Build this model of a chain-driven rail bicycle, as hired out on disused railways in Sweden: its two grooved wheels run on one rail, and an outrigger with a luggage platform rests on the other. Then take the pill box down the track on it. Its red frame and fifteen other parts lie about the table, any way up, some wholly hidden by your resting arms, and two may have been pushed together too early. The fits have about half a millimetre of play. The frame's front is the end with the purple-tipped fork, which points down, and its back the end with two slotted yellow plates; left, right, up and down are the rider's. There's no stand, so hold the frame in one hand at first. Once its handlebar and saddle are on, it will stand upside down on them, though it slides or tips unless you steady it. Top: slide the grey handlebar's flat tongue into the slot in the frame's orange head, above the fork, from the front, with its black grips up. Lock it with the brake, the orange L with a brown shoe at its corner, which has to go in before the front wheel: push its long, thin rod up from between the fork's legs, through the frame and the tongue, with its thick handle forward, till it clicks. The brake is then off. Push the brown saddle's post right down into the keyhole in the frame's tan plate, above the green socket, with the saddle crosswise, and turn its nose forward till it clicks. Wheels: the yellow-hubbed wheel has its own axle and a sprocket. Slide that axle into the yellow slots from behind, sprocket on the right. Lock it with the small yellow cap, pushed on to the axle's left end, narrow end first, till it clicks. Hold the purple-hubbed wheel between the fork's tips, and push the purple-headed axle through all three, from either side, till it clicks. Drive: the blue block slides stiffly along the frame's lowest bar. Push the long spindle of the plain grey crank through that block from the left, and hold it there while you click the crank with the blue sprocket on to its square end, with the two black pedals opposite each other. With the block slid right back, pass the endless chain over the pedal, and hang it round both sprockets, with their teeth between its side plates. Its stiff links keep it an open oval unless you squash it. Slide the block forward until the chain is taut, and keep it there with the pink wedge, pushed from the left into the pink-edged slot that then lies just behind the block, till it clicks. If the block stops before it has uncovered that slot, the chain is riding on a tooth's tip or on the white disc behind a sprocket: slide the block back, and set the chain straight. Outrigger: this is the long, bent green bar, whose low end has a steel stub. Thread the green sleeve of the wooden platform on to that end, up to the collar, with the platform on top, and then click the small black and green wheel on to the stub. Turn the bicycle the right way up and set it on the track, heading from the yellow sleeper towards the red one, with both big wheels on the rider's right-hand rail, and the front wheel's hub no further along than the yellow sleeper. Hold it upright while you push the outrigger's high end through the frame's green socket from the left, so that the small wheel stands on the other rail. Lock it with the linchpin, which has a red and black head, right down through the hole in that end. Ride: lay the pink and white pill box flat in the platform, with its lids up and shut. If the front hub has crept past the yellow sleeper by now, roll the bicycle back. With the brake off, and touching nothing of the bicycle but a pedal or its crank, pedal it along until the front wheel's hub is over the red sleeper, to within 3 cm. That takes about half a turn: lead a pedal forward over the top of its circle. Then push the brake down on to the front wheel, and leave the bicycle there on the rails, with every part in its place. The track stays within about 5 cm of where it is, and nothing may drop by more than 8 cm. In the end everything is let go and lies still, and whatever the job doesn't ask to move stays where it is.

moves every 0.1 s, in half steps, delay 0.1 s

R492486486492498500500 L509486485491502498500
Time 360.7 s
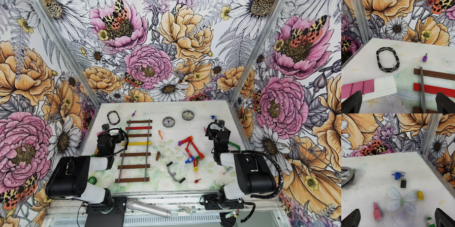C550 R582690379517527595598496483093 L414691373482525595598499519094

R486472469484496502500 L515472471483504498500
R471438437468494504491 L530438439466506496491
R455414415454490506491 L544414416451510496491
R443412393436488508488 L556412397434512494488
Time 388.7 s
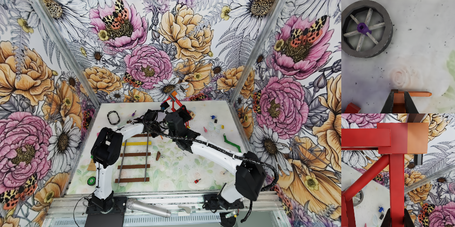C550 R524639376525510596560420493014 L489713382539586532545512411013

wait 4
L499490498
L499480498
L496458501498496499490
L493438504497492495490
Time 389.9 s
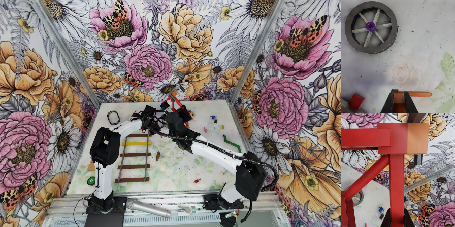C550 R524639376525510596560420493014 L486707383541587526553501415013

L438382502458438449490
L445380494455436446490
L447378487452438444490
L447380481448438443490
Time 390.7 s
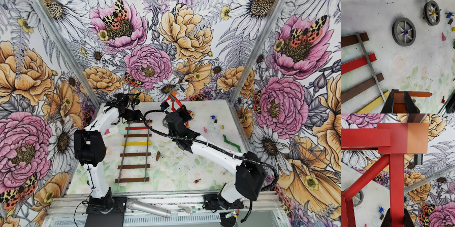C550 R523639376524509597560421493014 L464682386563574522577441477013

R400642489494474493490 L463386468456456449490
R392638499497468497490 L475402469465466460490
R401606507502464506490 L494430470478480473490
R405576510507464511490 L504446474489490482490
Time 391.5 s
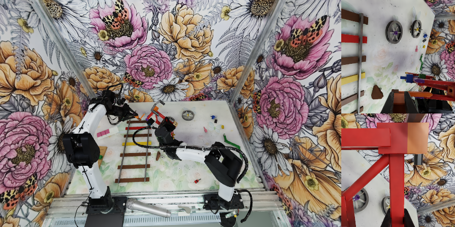C550 R499665378499511599560420510014 L455669384574563523561422516013

R487518491502492499490 L505466488505500495490
R492522492 L502476491
R494526491 L501492496
R496526491 L500506500
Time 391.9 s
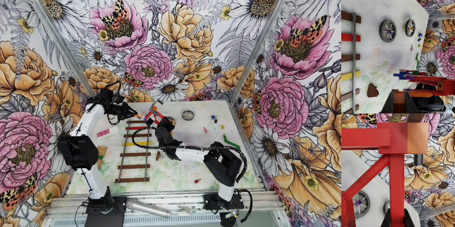C550 R498665378496509599561422510014 L456663382576560525559420513013

R496524491 L501510502
R497516495 L501510502
R497504497 L499510502
L499510502
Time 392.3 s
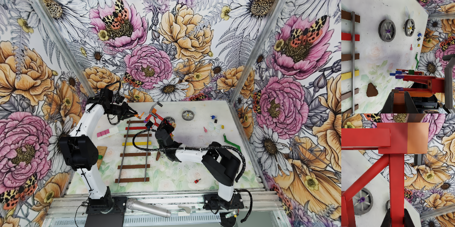C550 R497668377494510599559420512014 L456663382576560525559420514013

L499510502
L501508502
L499508502
L499508502
L499508502
L501508502
L501508502
L499508502
L500508500
L500506500
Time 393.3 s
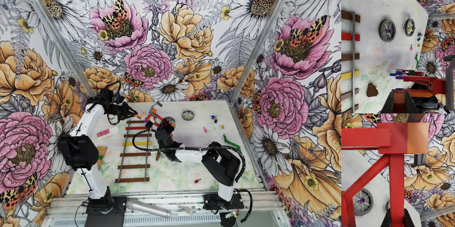C550 R497668377494510599560421511014 L456663382576560525559420514013

L500504500
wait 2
L501506502502502501490
L502510506
L502512506504504501490
L502512508504506501490
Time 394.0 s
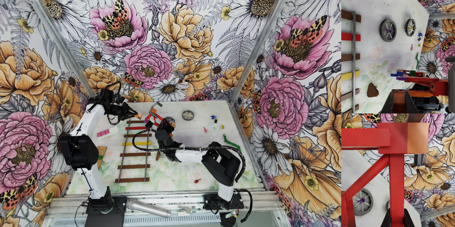C550 R497668377494510599560421511014 L456665382576560524559420514013

L503508503504506501490
L504504501
L514500498
L523502494
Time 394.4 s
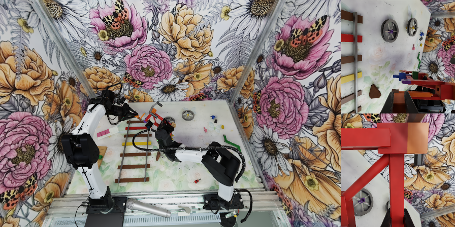C550 R497668377494510599560421511014 L456667383576561523559421513013

L530504490
L532498490
L523486494506498500490
L518474497508498500490
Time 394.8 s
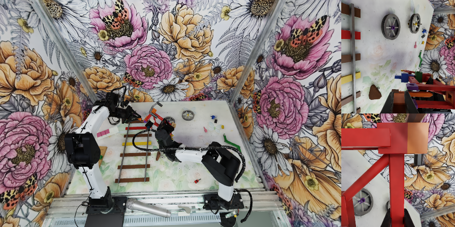C550 R497668377494510599560420511014 L461672382577561520559421514013

L515466496511496501490
L517462495511498501490
L513464495511498501490
L512460497511498503490
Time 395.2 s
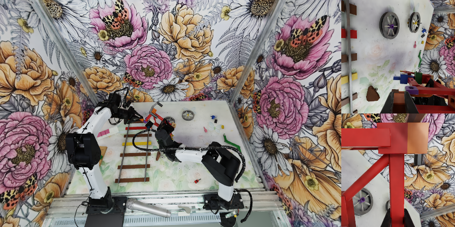C550 R497668377494510599559420511014 L463673381577560520559420514013

L507458496509496504490
L505458497509496504490
L503458497511498503490
L503458497511498501490
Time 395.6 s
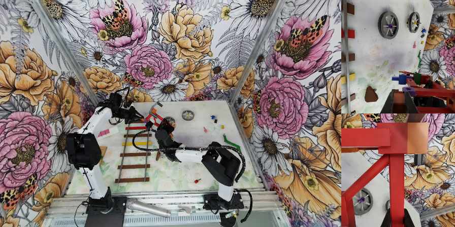C550 R497668377495510599559420511014 L464673382577561520559420515013

L503458497511498501490
L503460497511498501490
L503460497511498503490
L501462498511498501490
L500476500507500502490
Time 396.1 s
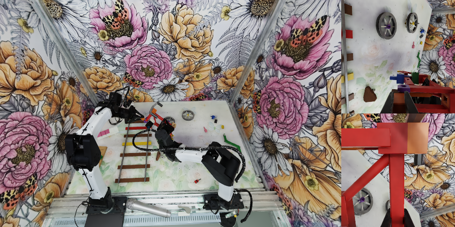C550 R497668377495510599559420511014 L465670381577560522559420513013

L497492503
L497502505
L497506503
L498508501
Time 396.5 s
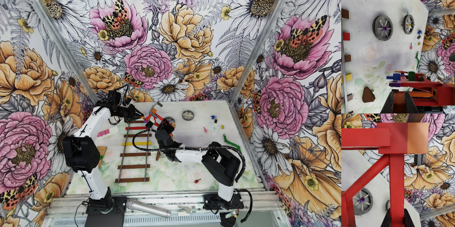C550 R497668377495510599559420511014 L465667381576560524559420510013

L498508501
L498510501
L498510501
L499510502
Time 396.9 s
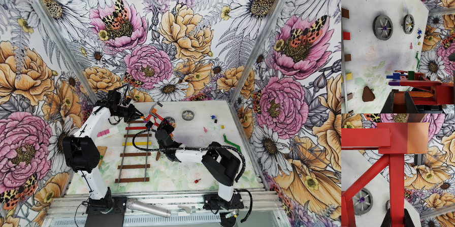C550 R497668377495510599559420511014 L465666381576560524560420511013

L501510502
L501508502
L501506502
hold
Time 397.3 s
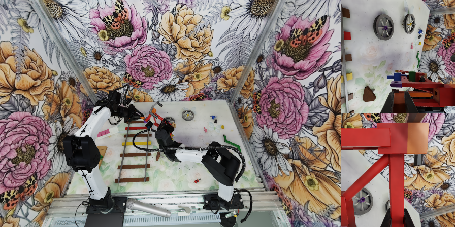C550 R497668377494510599559420511014 L465667381576561523560421511013

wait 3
L502498499
L504494501
L509490502
L511486501
L513490501
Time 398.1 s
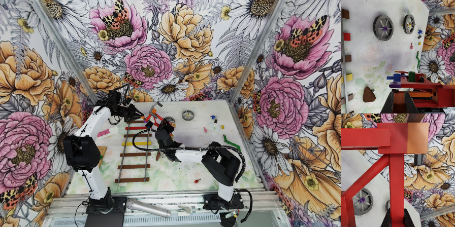C550 R497668377494510599559420512014 L465667382576560524560420510013

L514494498
L510496497
L510496497
L508496498
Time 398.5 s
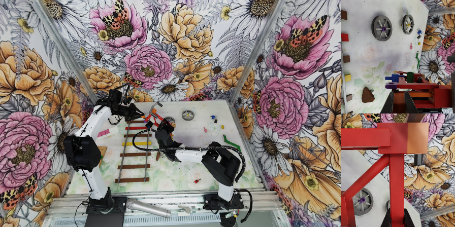C550 R497668377494510599560421511014 L466666382576561523560421510013

L506496498
L506496498
L506496498
L504496499
L502498499
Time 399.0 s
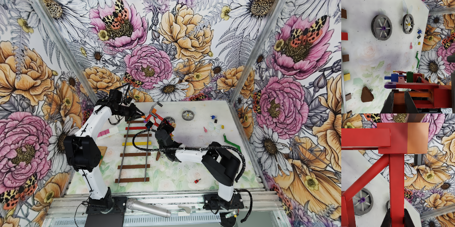C550 R497668377494510599560421511014 L467666381576561523560421511013

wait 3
L498504501
L494510500
L489518497
L487524497
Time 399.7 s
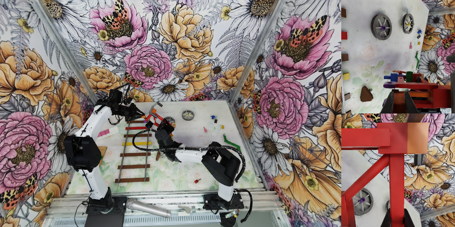C550 R497668377494510599560421511014 L467666381576561523560421511013

L486526495
L488518495
L486512495
L486510495
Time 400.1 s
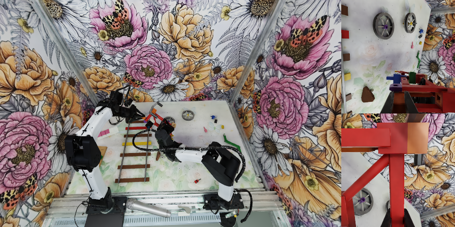C550 R497668377494510599560421511014 L467669381576561522560421512013

L488506495
L490504494
L494500493
L497496495
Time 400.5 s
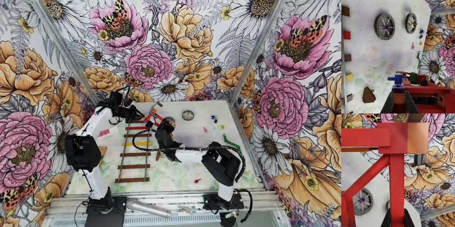C550 R497668377494510599559420511014 L466669381576561522560421512013

L498494494
L500490494
L498490494
L497490495
L495490497
L495490497
L495490497
L497490495
L498490494
L499490496
L501490496
L499490496
L499490498
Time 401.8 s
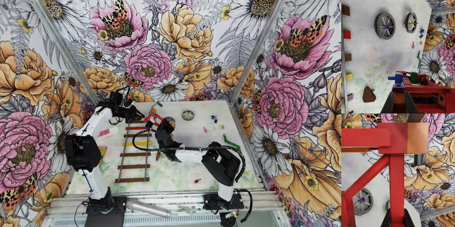C550 R497668377494510599559420511014 L466669381576561522560421512013

L499492498
L500494500
hold
hold
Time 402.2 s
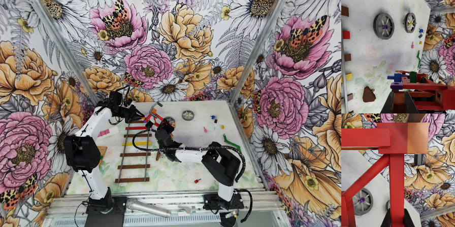C550 R497668377494510599559420511014 L466668381576561523560421511013

hold
L502498499
L504496501
L506492500
L511486501
L511488501
L510492499
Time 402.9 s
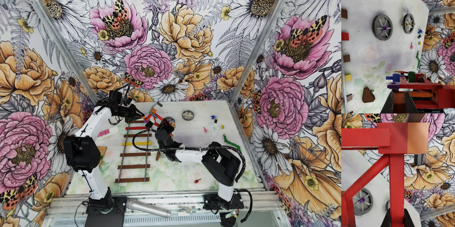C550 R497668377494510599559420511014 L466666381576560524560421510013

L508500498
L508504498
L508504498
L508504498
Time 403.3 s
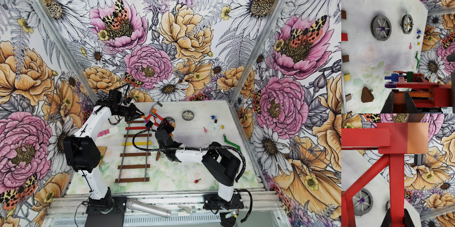C550 R497668376494510599560421511014 L466665381576560524560420510013

L508504498
L506504500
L502504501
L501504502
